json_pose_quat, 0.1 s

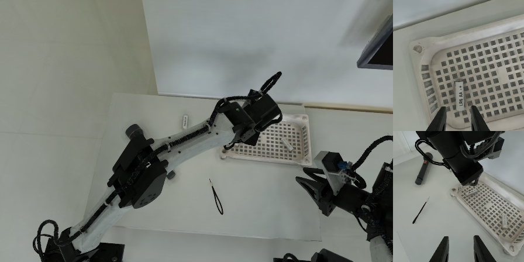R 210 -236 197, 56 68 -48, 76 -65 -1, 28. L 384 -99 81, 46 -11 -88, -28 -96 -2, 28. Camera -45 18 874, 46 2 -89, 8 -100 2
{"right": {"position": [0.210, -0.236, 0.197], "rotation": [0.221, -0.781, -0.358, -0.462], "gripper": 0.028}, "left": {"position": [0.384, -0.099, 0.081], "rotation": [0.025, 0.960, -0.138, 0.242], "gripper": 0.028}}

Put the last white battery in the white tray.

{"right": {"rotation": [0.221, -0.781, -0.358, -0.461]}, "left": {"position": [0.391, -0.060, 0.075], "rotation": [0.021, 0.968, -0.108, 0.224]}}
